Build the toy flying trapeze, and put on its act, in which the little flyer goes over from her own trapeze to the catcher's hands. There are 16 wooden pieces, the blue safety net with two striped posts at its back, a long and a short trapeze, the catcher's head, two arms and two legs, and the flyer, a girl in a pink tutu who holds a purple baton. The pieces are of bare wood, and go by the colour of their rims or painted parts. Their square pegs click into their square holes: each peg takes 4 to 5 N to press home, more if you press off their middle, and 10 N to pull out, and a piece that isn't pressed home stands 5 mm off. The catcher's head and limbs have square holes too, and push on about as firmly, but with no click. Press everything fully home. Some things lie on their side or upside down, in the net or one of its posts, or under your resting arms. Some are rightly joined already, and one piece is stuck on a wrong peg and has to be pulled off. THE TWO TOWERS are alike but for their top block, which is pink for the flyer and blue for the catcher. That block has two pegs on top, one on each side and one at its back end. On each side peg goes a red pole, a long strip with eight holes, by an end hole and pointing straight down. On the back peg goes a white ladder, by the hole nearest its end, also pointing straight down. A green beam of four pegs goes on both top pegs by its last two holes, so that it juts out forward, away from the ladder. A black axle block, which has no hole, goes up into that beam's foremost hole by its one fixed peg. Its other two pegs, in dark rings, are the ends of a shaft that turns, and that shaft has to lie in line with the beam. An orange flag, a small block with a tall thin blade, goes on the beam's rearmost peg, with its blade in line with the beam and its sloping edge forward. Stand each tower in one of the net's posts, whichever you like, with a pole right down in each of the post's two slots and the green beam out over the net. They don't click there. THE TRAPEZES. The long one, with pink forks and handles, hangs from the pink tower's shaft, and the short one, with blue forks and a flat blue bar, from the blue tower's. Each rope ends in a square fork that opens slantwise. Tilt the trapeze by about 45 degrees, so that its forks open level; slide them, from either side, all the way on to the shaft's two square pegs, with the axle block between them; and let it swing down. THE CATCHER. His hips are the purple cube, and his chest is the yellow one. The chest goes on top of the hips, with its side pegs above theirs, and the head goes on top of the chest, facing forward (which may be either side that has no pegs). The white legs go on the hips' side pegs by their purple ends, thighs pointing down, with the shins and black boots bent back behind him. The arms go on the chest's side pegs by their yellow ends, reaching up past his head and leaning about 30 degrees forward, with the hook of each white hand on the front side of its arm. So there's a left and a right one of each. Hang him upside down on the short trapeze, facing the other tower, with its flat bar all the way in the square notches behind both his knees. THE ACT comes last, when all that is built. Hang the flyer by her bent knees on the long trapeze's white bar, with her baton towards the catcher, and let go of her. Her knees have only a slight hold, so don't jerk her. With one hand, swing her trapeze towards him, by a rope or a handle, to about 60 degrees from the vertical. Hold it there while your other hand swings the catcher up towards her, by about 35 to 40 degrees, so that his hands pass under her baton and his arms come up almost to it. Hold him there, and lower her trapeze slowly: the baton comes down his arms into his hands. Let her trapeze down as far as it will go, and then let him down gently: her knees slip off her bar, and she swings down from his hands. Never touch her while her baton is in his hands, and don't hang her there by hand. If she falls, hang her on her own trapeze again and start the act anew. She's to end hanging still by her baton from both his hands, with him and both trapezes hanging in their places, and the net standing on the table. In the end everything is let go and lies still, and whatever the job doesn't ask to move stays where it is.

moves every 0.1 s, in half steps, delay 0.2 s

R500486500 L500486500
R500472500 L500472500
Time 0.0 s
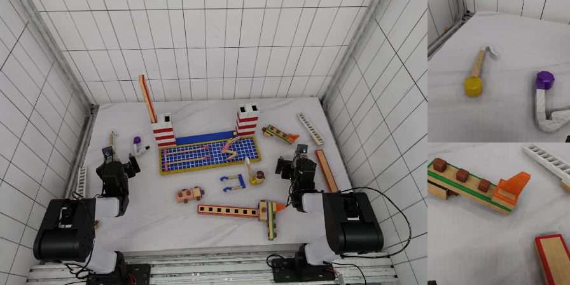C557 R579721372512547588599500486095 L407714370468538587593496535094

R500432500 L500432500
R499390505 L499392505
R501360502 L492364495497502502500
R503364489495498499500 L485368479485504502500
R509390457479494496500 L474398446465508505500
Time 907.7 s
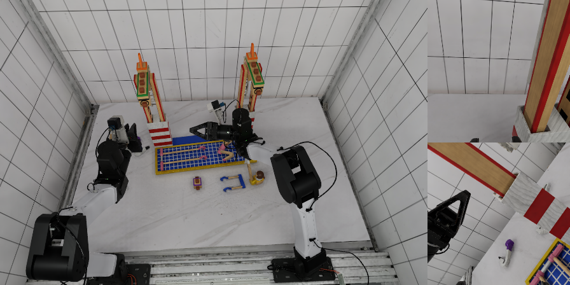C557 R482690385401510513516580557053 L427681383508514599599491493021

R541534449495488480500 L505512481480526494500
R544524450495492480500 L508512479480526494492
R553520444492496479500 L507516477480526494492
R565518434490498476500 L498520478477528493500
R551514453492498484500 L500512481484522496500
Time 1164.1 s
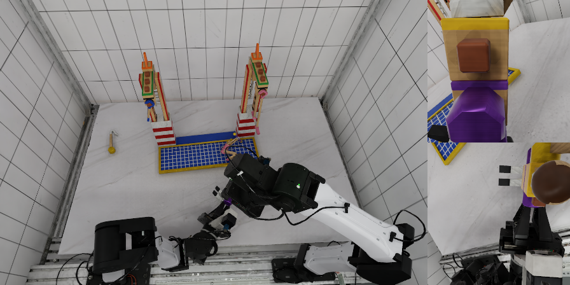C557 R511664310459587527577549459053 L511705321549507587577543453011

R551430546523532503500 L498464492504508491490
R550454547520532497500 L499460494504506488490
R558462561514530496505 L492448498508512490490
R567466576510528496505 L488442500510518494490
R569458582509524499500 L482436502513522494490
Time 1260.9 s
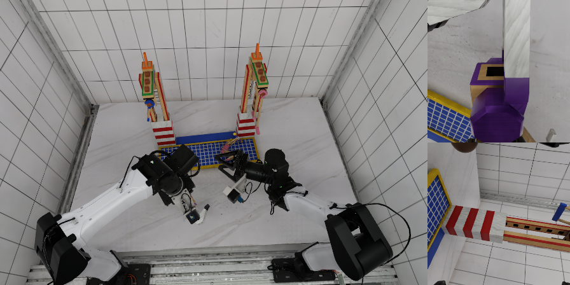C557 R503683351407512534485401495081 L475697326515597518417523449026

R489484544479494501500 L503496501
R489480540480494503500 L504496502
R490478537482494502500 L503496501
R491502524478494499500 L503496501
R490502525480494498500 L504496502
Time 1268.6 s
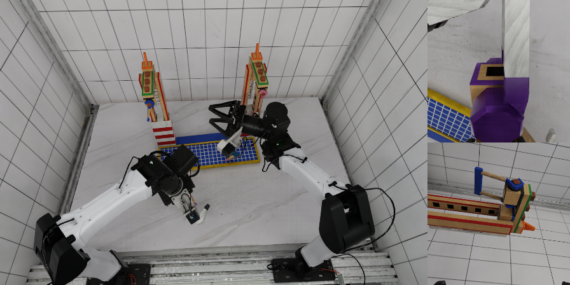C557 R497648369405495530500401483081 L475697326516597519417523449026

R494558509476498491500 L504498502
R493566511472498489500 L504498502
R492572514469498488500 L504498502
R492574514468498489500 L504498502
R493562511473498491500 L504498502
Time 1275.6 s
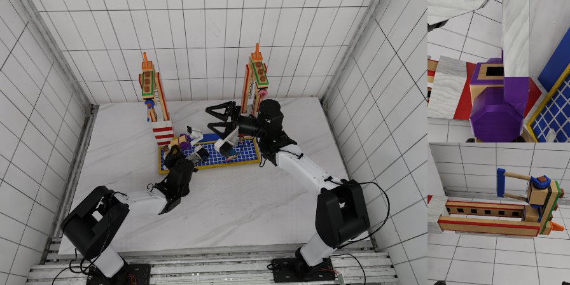C557 R495655371404504529495400496081 L466700373484523596549586488026

L517432516538486428490
L515424517538488428490
L513422513538488428490
L509418511538490428490
L508414509536492429490
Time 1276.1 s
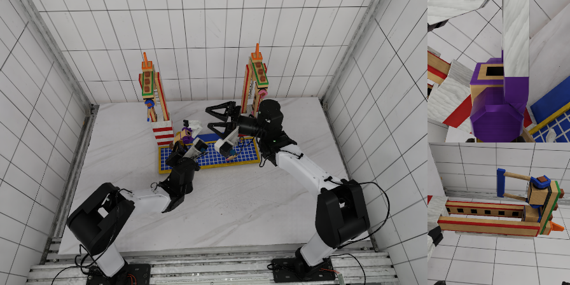C557 R495655371404504529495400496081 L470694376486515598576566500026

L500410507535494431490
L493402504535496434490
L480404498531496443490
L470404493530498453490
L464404491528496462490
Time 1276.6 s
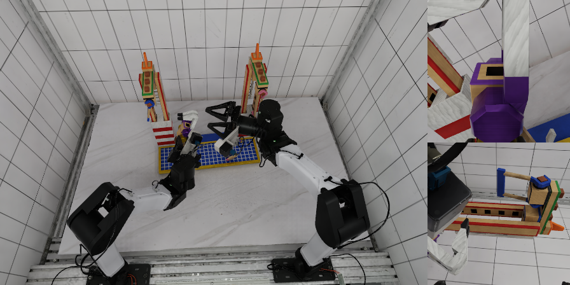C557 R495655371404504529495400496081 L472687377489509599591542506026

L455422492523496469490
L457444491519494477490
L459460490516496483490
L463464490514496484490
L465462489515496486490
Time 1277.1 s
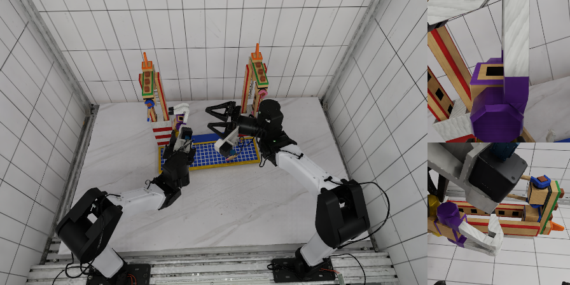C557 R495655371404504529495400496081 L468680378489505599594533509026

L464456487515496486490
L462458488515496486490
L468460489515496486490
L473464491513496487490
L480468491513496487490
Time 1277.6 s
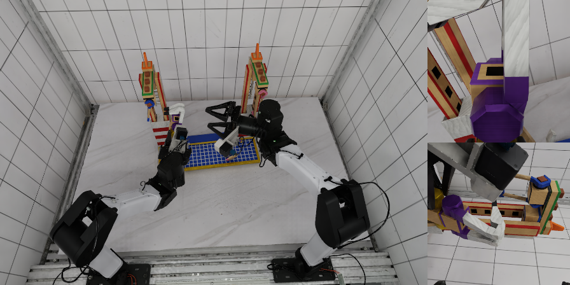C557 R495655371404504529495400496081 L464679377489504599594532509026

L482468490513496487490
L479468489513496487490
L479468489513496487490
L479468489514496489490
L479466489514494489490
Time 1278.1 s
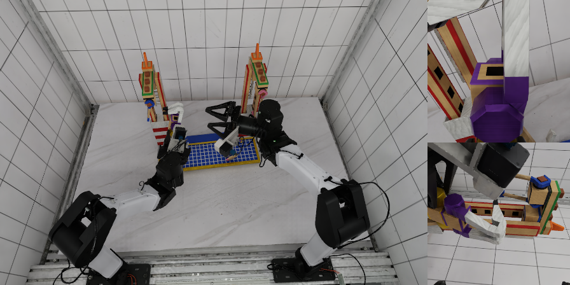C557 R495655371404504529495400496081 L465680377489505599594532509026

L479464489514494489490
L480462491514494489490
L479462492514494489490
L480462491514494489490
L480462491514494489490
L480462491514494489490
L500500500500500500490
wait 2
L498492501
L498488501505498497490
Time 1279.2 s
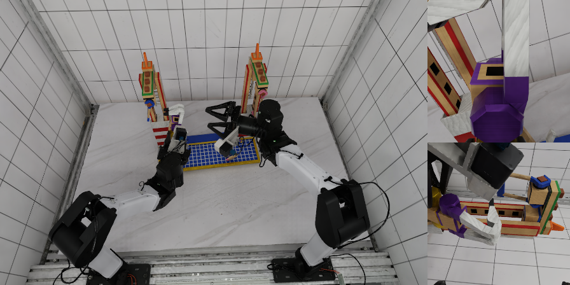C557 R495655371404504529495400496081 L465682377490507599594534507026

L498486501507498496490
L498486501507498496490
L497486499507498496490
L497486499507498496490
L497488499505498497490
L498488501505498497490
L498486501507498496490
L497486499507498496490
L497486499507498496490
L498486501505498497490
L497486499507498496490
L498488501507498496490
L498486501507498496490
L498486501507498496490
L497486499507498496490
L497486499507498496490
L497486499507498496490
L497486499507498496490
L498488501507498496490
L498490501505500497490
L500500500500500500490
L500506500
L500506500
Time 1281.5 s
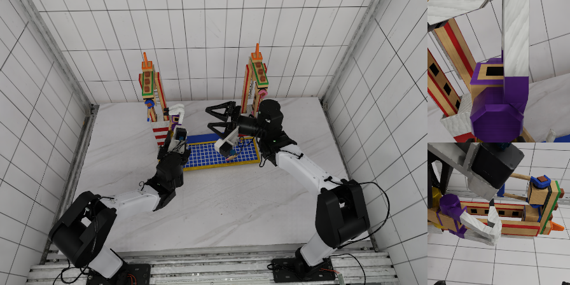C557 R495655371404504529495400496081 L465681377490506599594533507026

L500506500
L500506500
L500506500
L500504500
L500504500
L500504500
L500506500
L500504500
L500504500
L500504500
L500504500
L500504500
L500504500
L496496498502500499490
L493490497503498498490
L487476494509496492490
L480462491514494489490
L476450487518494484490
L470442485522492482490
L471444487520492483490
L472446489520492483490
L475454490517492485490
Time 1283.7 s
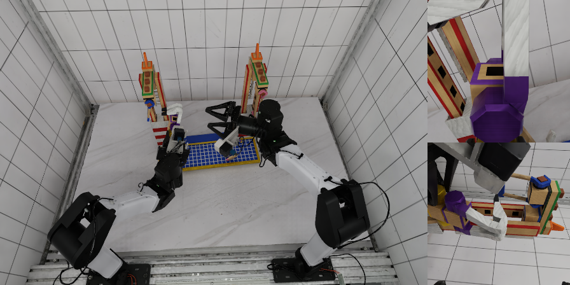C557 R495655371404504529495400496081 L463677376489501599595528511026

L478462490513494487490
L479466492510496489490
L484474493507498493490
L488482496506498494490
L491490496502498496490
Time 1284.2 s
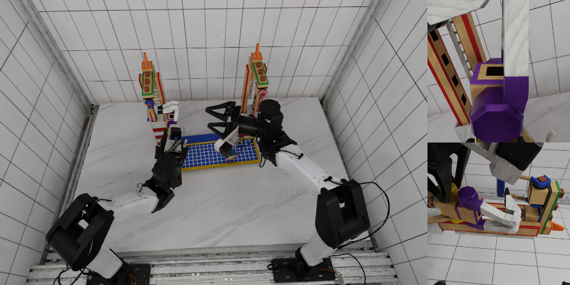C557 R495655371404504529495400496081 L462675376487498599596526513026

L495496499501500497490
L496498500499500498490
L497502499498500501490
L498504501
hold
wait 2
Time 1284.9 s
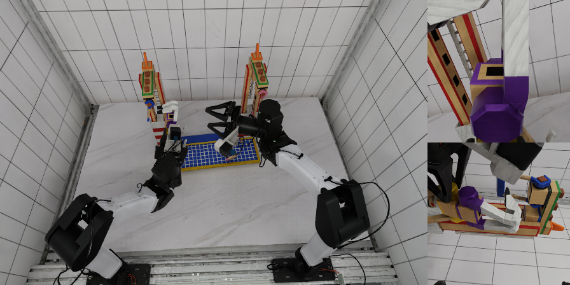C557 R495655371404504529495400496081 L462675376487499599596526513026

hold
L490500499
L483498499497500499490
L475498497
L471496494
L469488491
L470480490501504497490
L470478490
L470480490
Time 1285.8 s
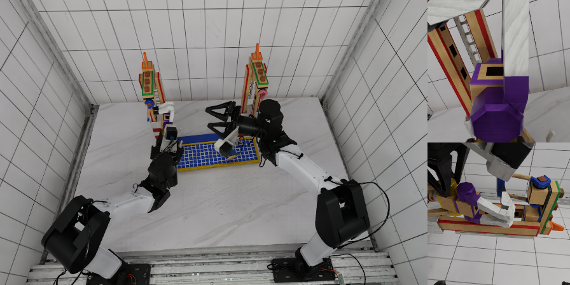C557 R495655371404504529495400496081 L457676376486501599595528513026

L472484489
L473490491
L480490491
L483488492
L483486492501502495490
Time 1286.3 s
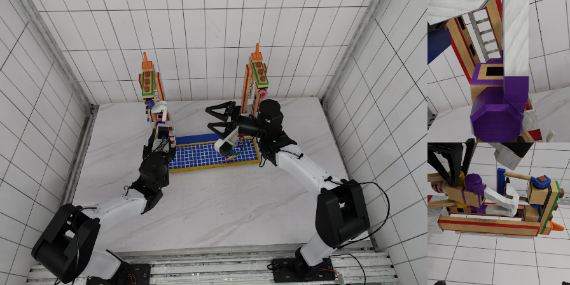C557 R495655371404504529495400496081 L452675375487502599595529512026

L480486491
L478486490
L478488490
L483488492
L489488493
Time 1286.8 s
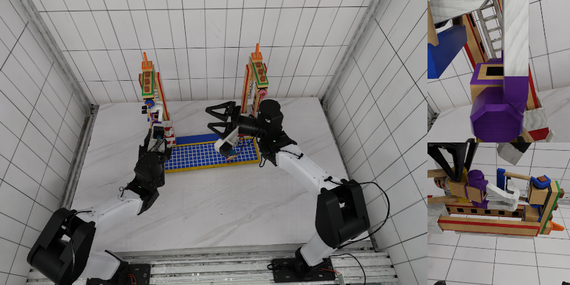C557 R495655371404504529495400496081 L449675375487503599595528512026

L493488493504502495490
L495488491504502495490
L495488491504502495490
L493484493504502495490
L493482493504500495490
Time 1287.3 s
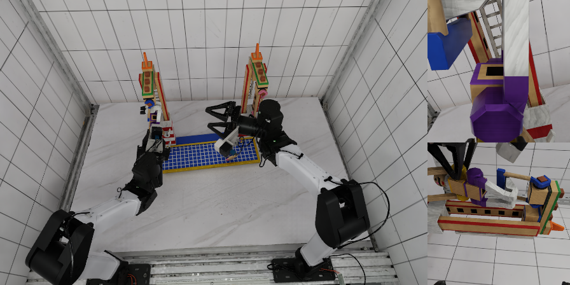C557 R495655371404504529495400496081 L448676375487503599595528511026

L493482493505500497490
L494482494507500496490
L494482494507500496490
L494482494507500496490
L494482494507500496490
L493482493507500496490
L494482494507500496490
L495482496505500497490
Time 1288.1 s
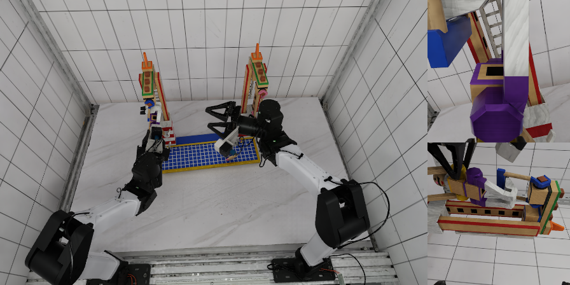C557 R495655371404504529495400496081 L448676375488503599595528511026

L498484497
L498486497
L498486497
L498488497
L499488498
L499490498
L499492498
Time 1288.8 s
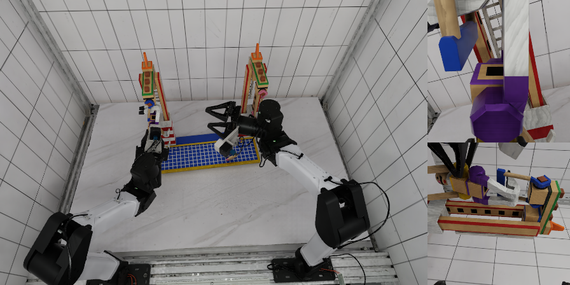C557 R495655371404504529495400496081 L448674374488502599595528511026

L499492498
L499492498
L499492498
L499494498
L500494500
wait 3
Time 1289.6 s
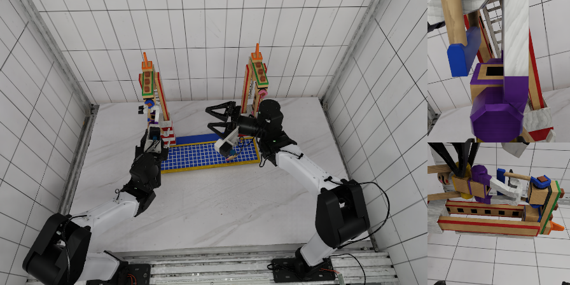C557 R495655371404504529495400496081 L447674374488502599596527511026

L498498501
L496498500
L493498500501500497490
L490496499
L489498497502502496490
L489500497
L489504497
L492500498
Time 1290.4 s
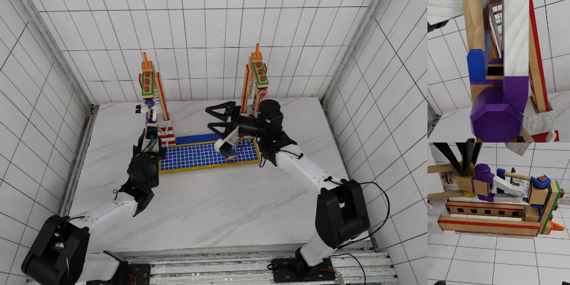C557 R495655371404504529495400496081 L445673374488501599596526512026

L492498498
L491498496502502496490
L493504497
L493506497
L496506498
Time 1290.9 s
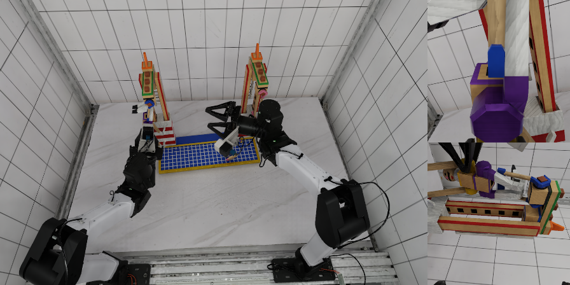C557 R495655371404504529495400496081 L443673374488501599596525512026

L497506499
L497508499
L497508499
L497512499
L498514501
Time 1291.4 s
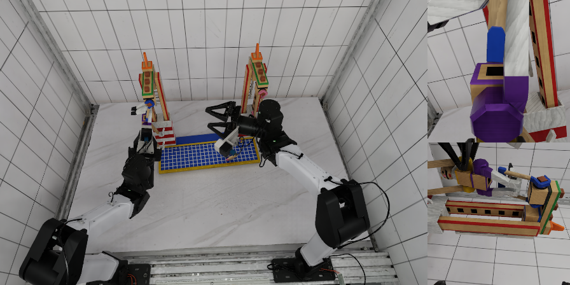C557 R495655371404504529495400496081 L442674373488500599596525511026

L499518503
L499520503
L499524503
L502526503
L502526503
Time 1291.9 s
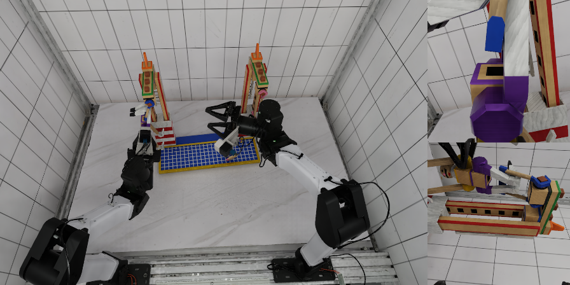C557 R495655371404504529495400496081 L441675373489499599596524511026

L502526503
L502524503
L502522503
L502518503
L502516503
